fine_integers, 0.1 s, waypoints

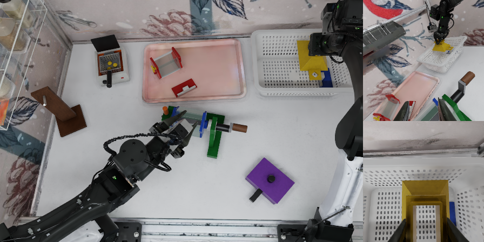R 580 -372 151, 57 -2 -82, -3 -100 1, 46. L 271 48 264, 74 -67 -9, -64 -66 -39, 35. Camera -11 7 905, 40 8 -91, 2 -100 -8
58031,-37223,15136,29862,-358,9333,4570,27066,4793,26375,18284,-11711,19506,3548

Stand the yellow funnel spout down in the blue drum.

57041,-37741,20636,29741,-346,9658,0,27846,5117,29699,17673,-10408,20807,3576
